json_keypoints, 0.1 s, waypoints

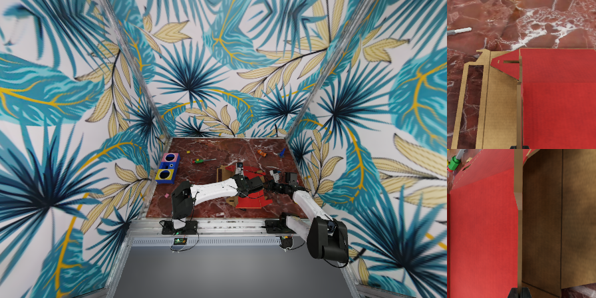R 226 -210 95, 41 70 -59, 1 -64 -76, 2. L 239 -30 184, 73 5 -68, 1 -100 -7, 2. Camera -105 62 890, 63 -2 -78, -1 -100 2
{"right": {"points": [177.2, -293.6, 165.5, 226.2, -202.3, 103.9, 226.4, -216.8, 86.7]}, "left": {"points": [151.7, -36.3, 266.2, 239.1, -40.9, 183.4, 239.0, -18.7, 184.9]}}

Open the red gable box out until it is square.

{"right": {"points": [169.0, -290.4, 168.1, 215.6, -196.7, 108.6, 216.0, -209.0, 92.9]}, "left": {"points": [140.8, -48.6, 263.9, 229.5, -42.9, 182.6, 229.1, -23.2, 186.0]}}
